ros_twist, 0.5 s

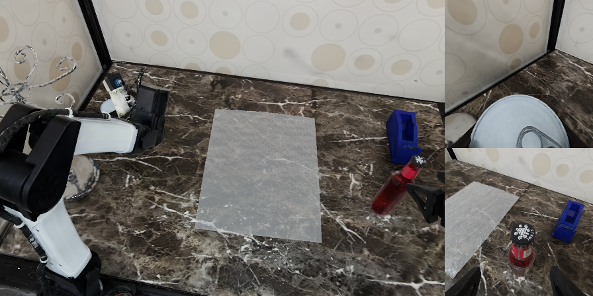R 291 -338 197, 75 46 -48, 52 -85 -1, 75. L 404 373 138, 55 76 -36, 79 -61 -10, 73. Camera -117 0 754, 60 11 -80, 19 -98 1

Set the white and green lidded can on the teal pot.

right_twist: {linear: {x: 0.000, y: 0.000, z: 0.000}, angular: {x: 0.00, y: 0.00, z: 0.00}}
right_gripper: {position: 0.075}
left_twist: {linear: {x: -0.008, y: 0.065, z: -0.036}, angular: {x: -0.01, y: 0.05, z: -0.22}}
left_gripper: {position: 0.032}
